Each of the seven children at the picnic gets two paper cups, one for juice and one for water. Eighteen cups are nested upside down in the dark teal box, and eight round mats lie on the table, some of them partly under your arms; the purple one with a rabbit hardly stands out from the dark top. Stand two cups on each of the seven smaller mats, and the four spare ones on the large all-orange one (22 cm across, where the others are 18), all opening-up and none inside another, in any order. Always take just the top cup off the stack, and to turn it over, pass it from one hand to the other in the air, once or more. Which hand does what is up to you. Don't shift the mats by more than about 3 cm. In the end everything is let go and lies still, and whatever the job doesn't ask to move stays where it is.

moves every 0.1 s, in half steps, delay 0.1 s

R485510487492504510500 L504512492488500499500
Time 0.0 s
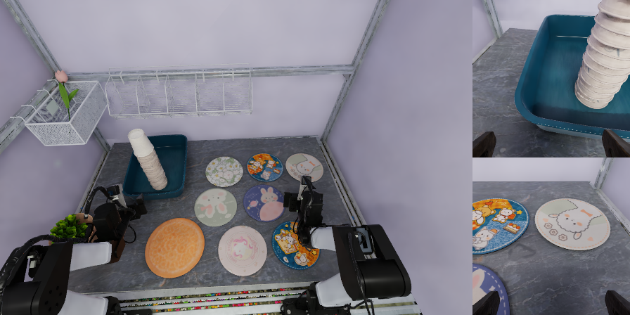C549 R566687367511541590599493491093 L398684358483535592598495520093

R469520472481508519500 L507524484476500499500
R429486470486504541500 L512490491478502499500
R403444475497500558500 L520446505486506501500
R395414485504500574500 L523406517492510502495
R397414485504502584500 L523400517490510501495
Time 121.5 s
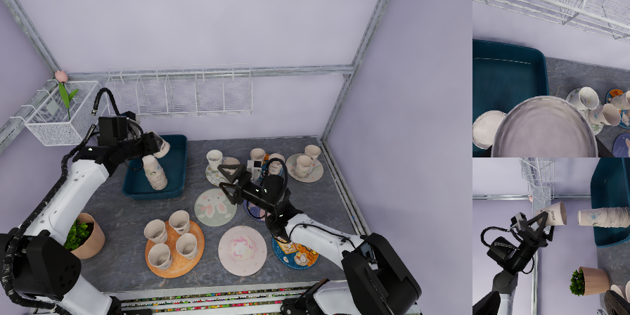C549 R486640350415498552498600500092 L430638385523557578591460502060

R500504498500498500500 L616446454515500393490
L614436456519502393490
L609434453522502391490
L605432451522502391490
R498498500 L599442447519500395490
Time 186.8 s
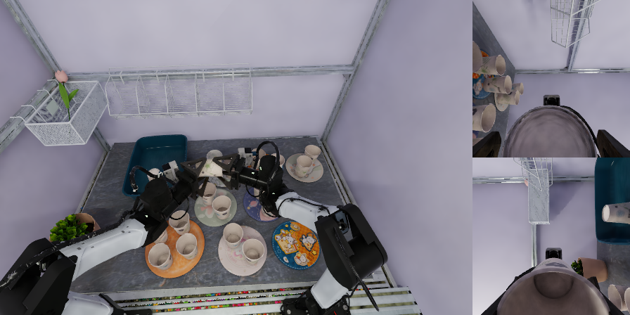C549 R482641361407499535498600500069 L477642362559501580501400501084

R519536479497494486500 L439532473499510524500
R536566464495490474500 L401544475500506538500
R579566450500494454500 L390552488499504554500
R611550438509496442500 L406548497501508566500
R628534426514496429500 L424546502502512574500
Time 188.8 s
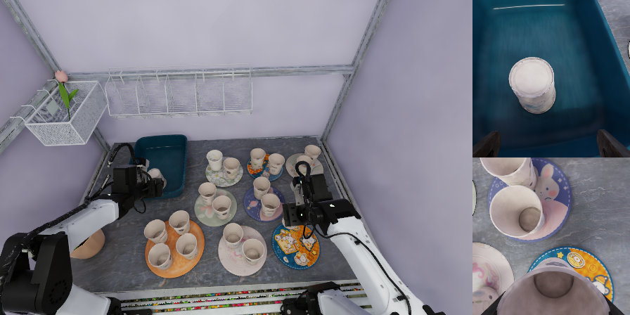C549 R552674333488590542599507513069 L417681372504568573600496498084

R518534493501498490500 L484488543512500507500
R512516497502498492500 L490474536514500505500
R510510497502500494500 L490472530512500503500
R510512493 L491476526510498503500
R508512490 L491478524510498501500
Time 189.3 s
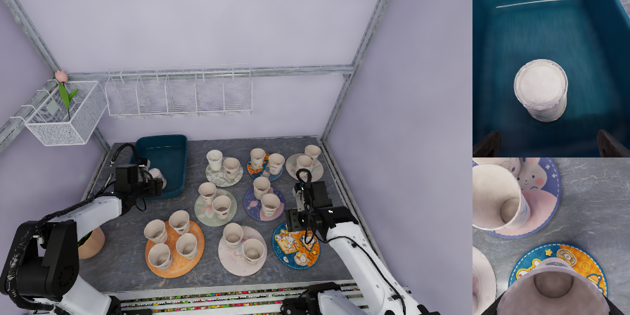C549 R554679332491590542599504513069 L415684375502568573600500497084

R509512488 L491480522508498500500
R509510488 L493484520508498500500
R506504492 L497490512
R504502496 L500498504
hold
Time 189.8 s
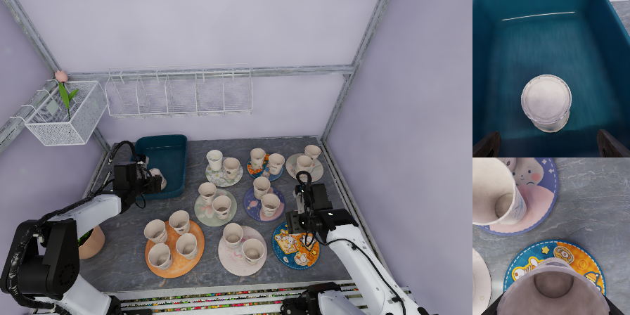C549 R555680331493590542599501513069 L414681378501565576600500498084

hold
hold
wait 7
R498510506502500500500 L501514522
R495516516506500500500 L500526544502500500500
R495526518 L501538558
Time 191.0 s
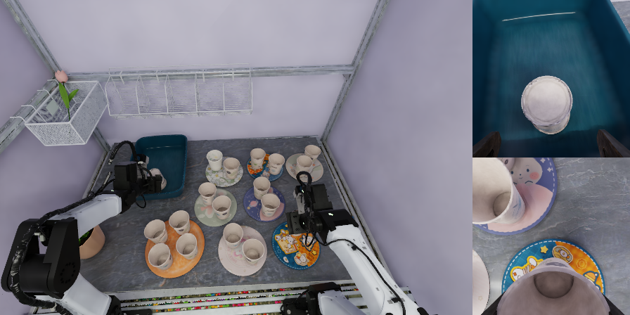C549 R556681331493591542599501513069 L414683379501565576600500498084

R495528520506500500500 L501536562504500500500
R495526518 L501520552
R495526516504500500500 L500504544506500500500
R497520516 L501492528506500500466
R497518514 L501486520506500500466
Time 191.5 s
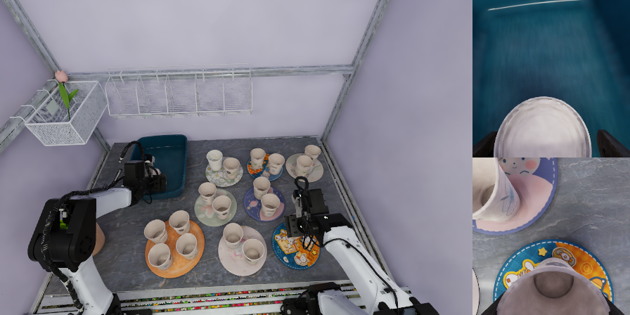C549 R556688331494591541599501513069 L414693387501567575600501499076

R497512512504500500500 L502486508504500500482
R495508510 L502488500502500500492
R498506504500500500519 L500486496500500500492
R498510496496500500519 L500486494498500500492
R501498484490500499512 L502474492496500500490
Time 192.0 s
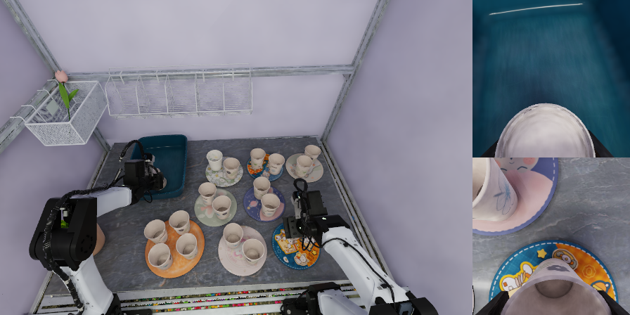C549 R556691331494591540599501513081 L413692388500566575600501499059

R499482476486500499500 L501462490494500500490
R485434489493502510500 L502440492
R467384514505502518500 L501422490496500500490
R434366531510502539500 L503398490498500498490
R406376533507500554500 L503384490498500496490
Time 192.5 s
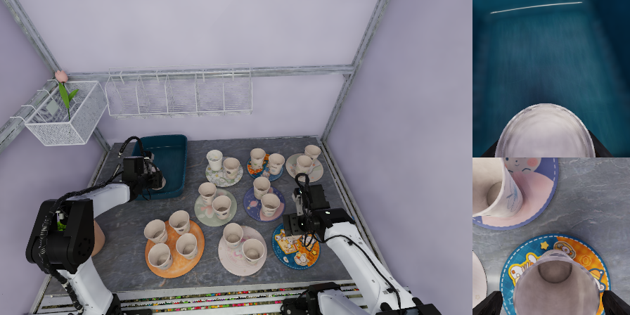C549 R555681331492592539599504512087 L413688387500569572600501499059

R393412523497498568500 L518362493503498484490
R389434518490498576500 L536346496509496472490
R389440520490500580505 L567360483511496448490
R389432526494500582505 L594378467510498430490
R388420536498502584500 L615410452506500414490
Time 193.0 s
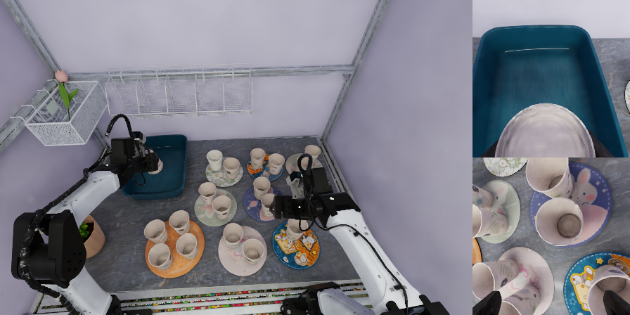C549 R538668336460583538591539510091 L417663390506563577599489502059

R388412542502500586500 L621426448505500404490
R388404544504500588500 L615438446505500398490
R388402544506498588500 L613434450507500396490
R390410534502496588500 L611422454511500394490
R394416529498496586500 L610408456515500395490
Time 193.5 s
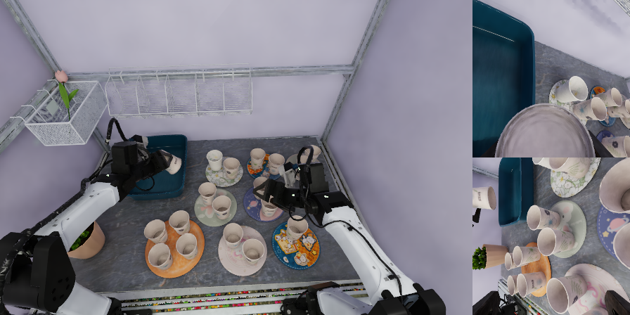C549 R521657343428556541563577506092 L437655381534550579579439504059

R399414525498496586500 L607402453519500395490
R401408525500496584500 L603398451519500393490
R403412523502496580500 L599414449515498399490
R405416521506496576500 L593426449513498405490
R405428517505494562500 L595440447508498422490
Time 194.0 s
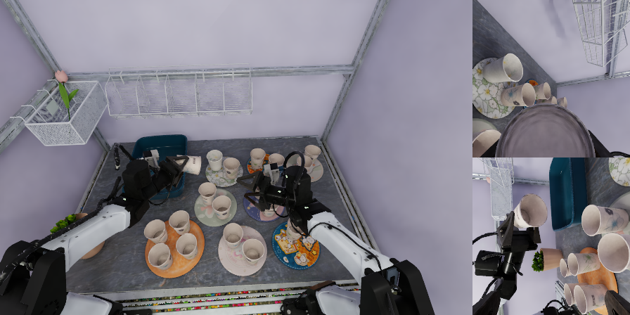C549 R502651346411523539524597498092 L458649372554521581533406503059

R407434515506494548500 L595450447505500436490
R427430512508496534500 L576452458506502456490
R445428511513498525500 L554462471504502470490
R469430512515500519500 L523474485503498482490
R481442511513500513500 L504484494501496490490
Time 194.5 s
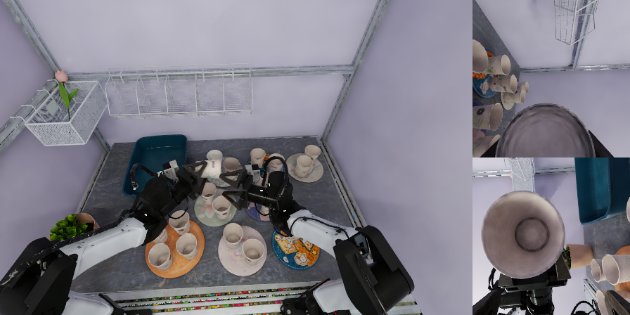C549 R488648348406505534504600495092 L477642362560503580504400500059

R490462507510500508500 L498490498500498494490
R490470505508500508500 L500494496
R490472503508500506500 L502494494
R490472503508500506500 L502494494
R490476501508500506500 L502494494
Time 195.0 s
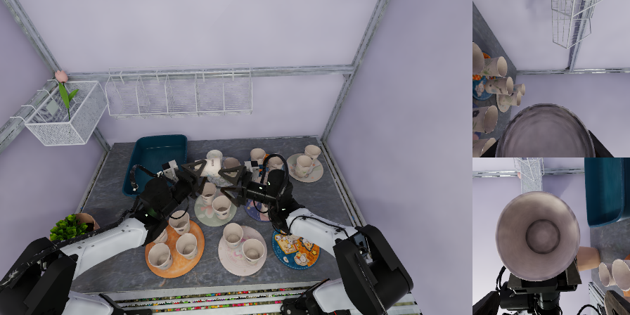C549 R487644348406502535501600497092 L476641363559501581502400500059

R494482502506500504500 L502496494
R498492502 L502496496
L500496496
L500496498
L500496498
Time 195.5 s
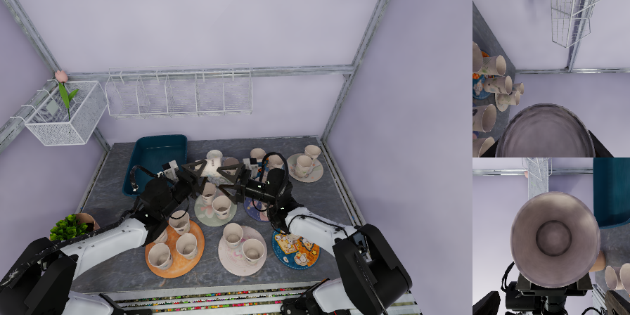C549 R486641349406499535498600500092 L477641362559501581501400500059

L500496498
L500496498
L500496498
L500496498
L500496498
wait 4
R487500521
R474498541
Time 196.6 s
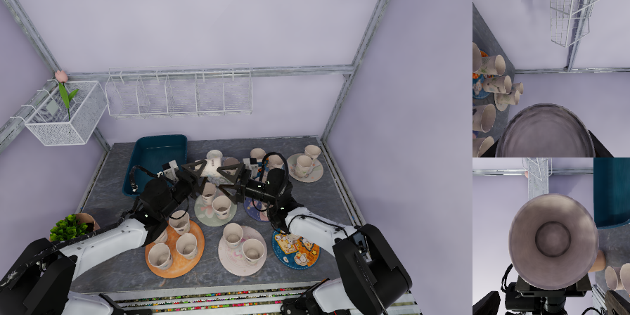C549 R486641349406499535499600500092 L477641362559500581500400500059

R473498559
R481500561
R492500546
R500502532
R505502518498500500472
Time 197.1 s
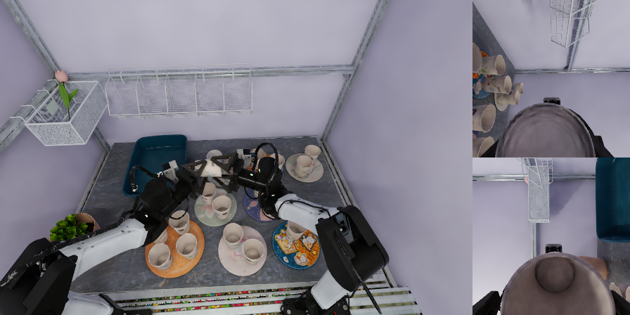C549 R481641360406498535498600500092 L477641362559500581500400500059

R506502508498500500472
R504504502498498500485
R504500500500498500495
R504500500
R504500500
R504502496500498500506 L498504500500500500526
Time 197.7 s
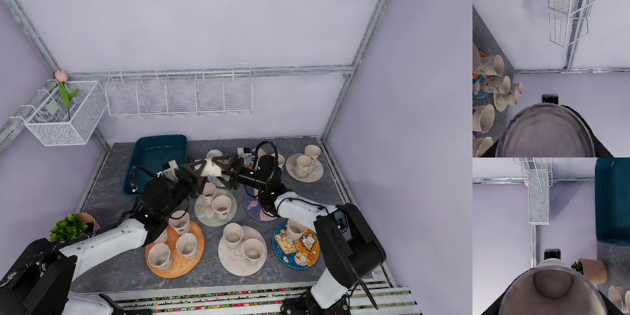C549 R481641361407499536498600500069 L477640362559500581500400499059

R504504492 L498504500500500500526
R504504494 L494504498500502500518
R502504492 L490500495
R515536475493498488500 L479498489
R526566457487496475500 L467494486
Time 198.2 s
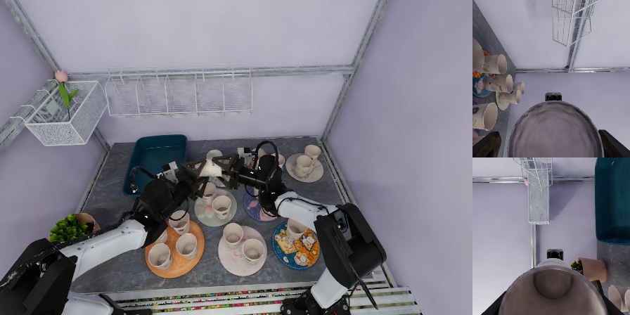C549 R481641361406499535499600500069 L476642361560501580501400501084

R562568425494496460500 L457492486
R587546400507496450500 L457494486500502500500
R608538385509496436500 L453486486
R608544379506494424500 L455486482
R606562375498492416500 L461504478
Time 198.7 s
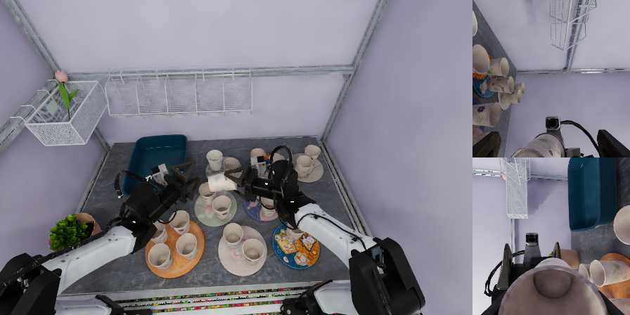C549 R495645348409519537521598502069 L468640358559499581500400499085

R610576375491492409500 L463514480496504502500
R616574384493494408500 L463516480494506502500
R622570390497494408500 L461512480496506502500
R627568398501494408500 L463510476496506502500
R631564407503494408500 L465512476496506502500
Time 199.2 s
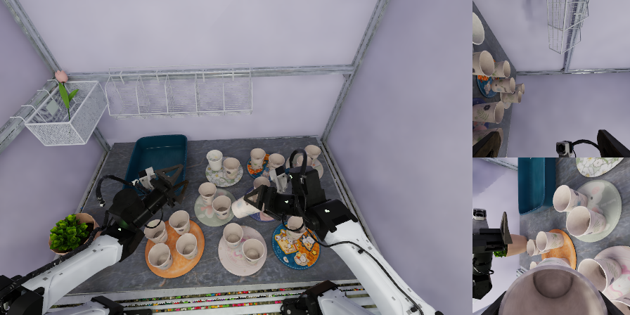C549 R514649330427558537564577506069 L459640354559498581500400498085

R634566417505496408500 L465514474494506502500
R636564427507496408500 L465514476494506502500
R633568441509494410500 L465514476494506502500
R629568450510492412500 L467514476494506502500
R616584456508488422500 L465516476494504500500
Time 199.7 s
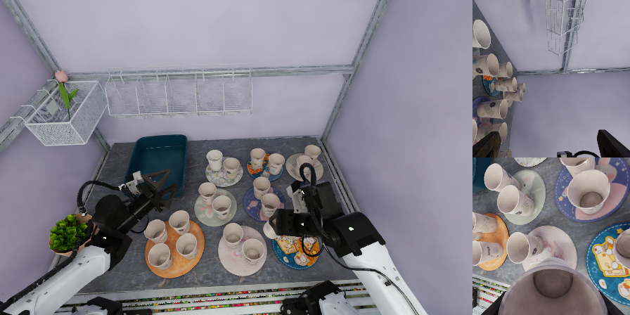C549 R538657317466583543594532513069 L450639349559498580500400497085

R606596457505486432500 L463516476494504500500
R598606461501494450500 L465514480494502500500
R592610467498504464500 L467510482494502500500
R565590475495504478500 L477510487494502500500
R537570484495500486500 L484512491492502500500
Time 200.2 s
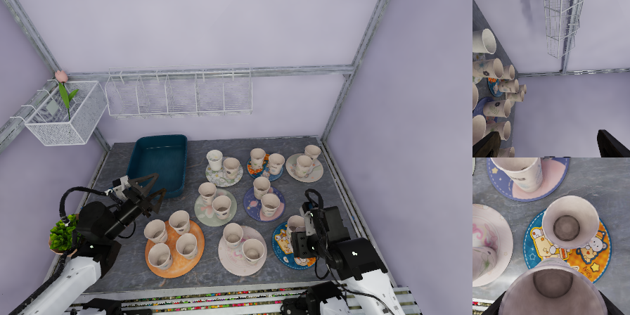C549 R555674311489589544599506512069 L442639345558497581500400496085

R514536493499494490500 L494514496492504500500
R504520496500494494500 L498516500492502500500
R502510496502494494500 L498514500492502500500
R504510494 L498514502494502498500
R504512492 L498512502494502498500
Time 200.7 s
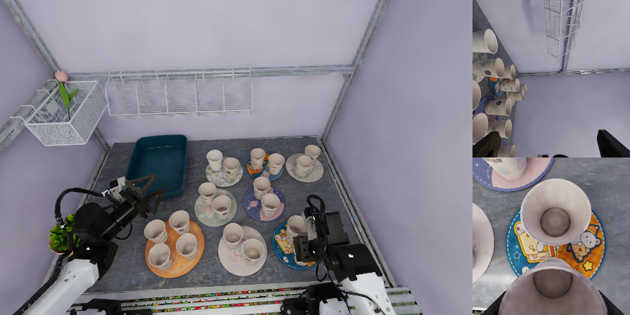C549 R558679311492590544599503512069 L441639344559498581500400497085

R505514490 L498510502
R505512490 L498506502
R502508494 L500506502
R502504496 L500504502
R500502496
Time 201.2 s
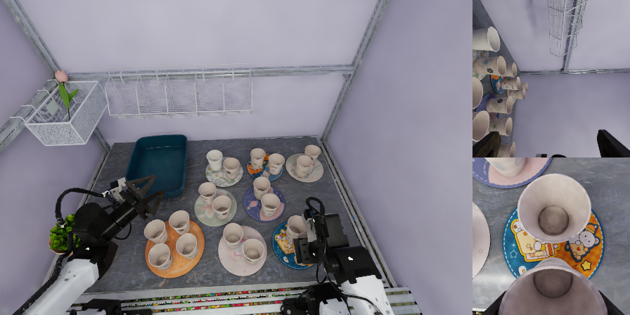C549 R558681310493590543599501513069 L441641344560499580499400499085

hold
hold
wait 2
R500508506500502502500
R497514514504502502500
R497524516
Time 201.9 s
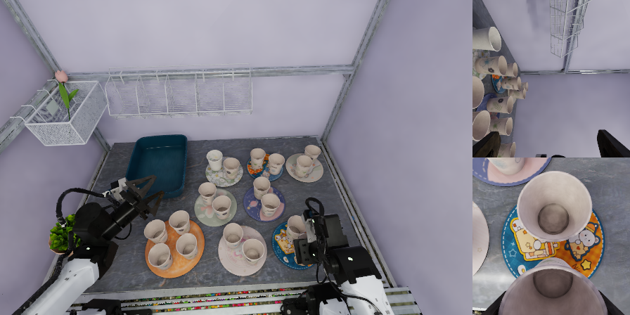C549 R558682309494590543599501513069 L441641344560499580499400500085

R499528518504502502500
R499524516
R497522516504500502500
R497518514
R497516512502500502500
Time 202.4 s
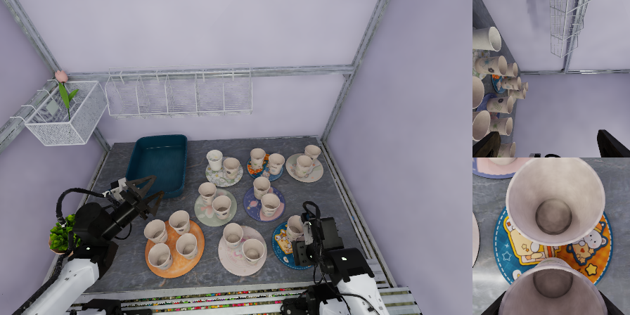C549 R558688310494590542599501513069 L441641344560499580499400500085

R497512510
R498508508
R500508500498500502519
R500510492494500502519
R501492480488502499512
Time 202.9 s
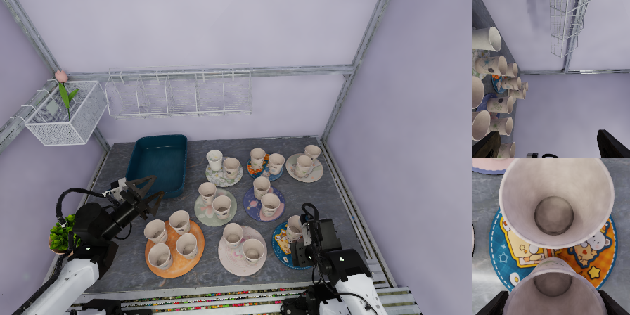C549 R558690310494591542599500514081 L441641344560499580499400500085

R504478466480502499500
R504420462486502499500
R506370466492502502500
R506356460502502502500
R507372448504502502500
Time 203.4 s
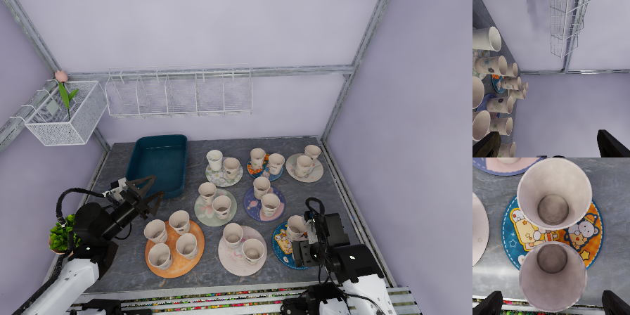C549 R559676307494591540599500514087 L441641344560499580499400500085

R505420444500502502500
R504446452498502502500
R504474470
R503488484
R500494492
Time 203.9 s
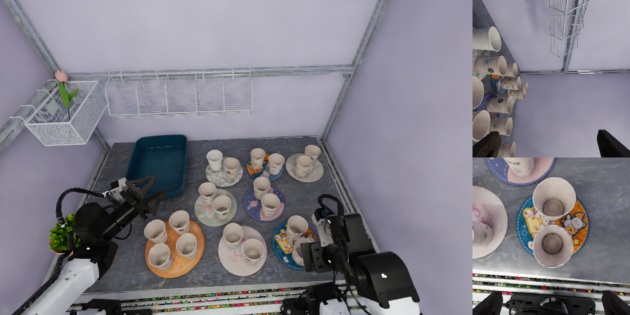C549 R559661300493590543599500515087 L441641344560499580499400500085

R500492496
R500492500
R500490502
R500490502
R500494502
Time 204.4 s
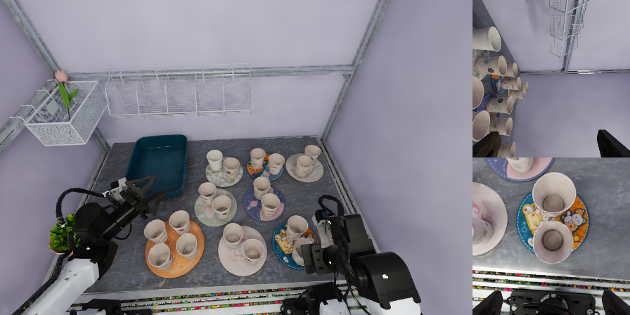C549 R559661299493590542599501514087 L441641344560499580499400499085

hold
hold
hold
hold
hold
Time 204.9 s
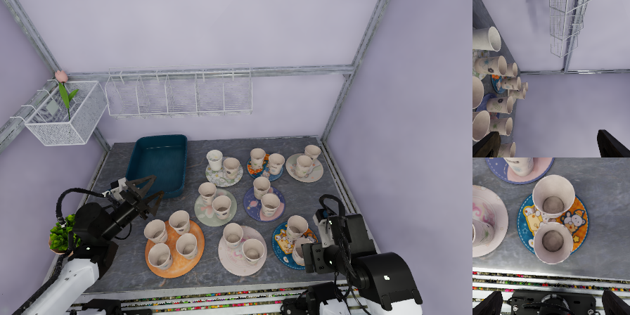C549 R559660299493590543599501513087 L441641344560499580499400499085

hold
hold
hold
hold
hold
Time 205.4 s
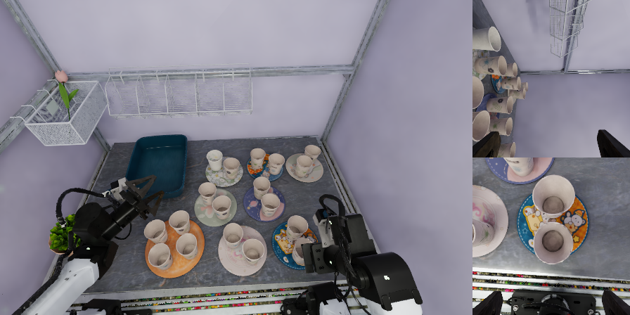C549 R559660299493590543599501513087 L441641344560499580499400499085

hold
hold
hold
hold
hold
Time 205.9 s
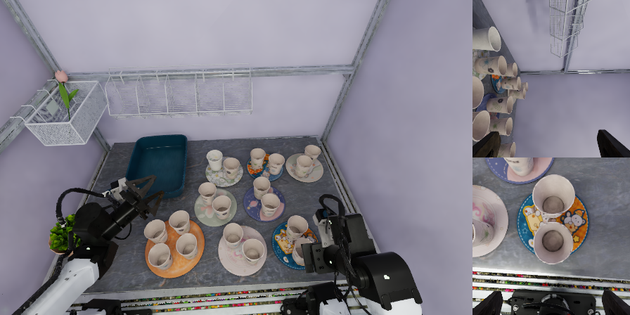C549 R559660299493590543599501513087 L441641344560499580499400499085

done
